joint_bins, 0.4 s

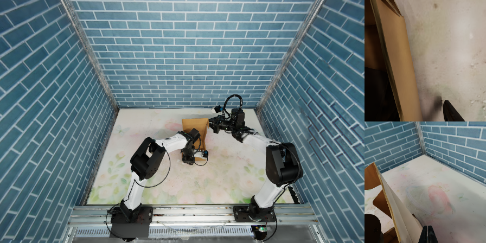R joints 12 101 65 12 -49 -8, 442 -86 208, 43 86 -27, 85 -48 -19, 0. L joints -42 121 86 -47 12 54, 287 -3 18, -6 -24 -97, -100 9 4, 44. Camera -121 66 888, 64 -1 -77, -1 -100 1

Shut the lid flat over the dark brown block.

128 128 128 128 128 128 0 128 128 128 128 128 128 122
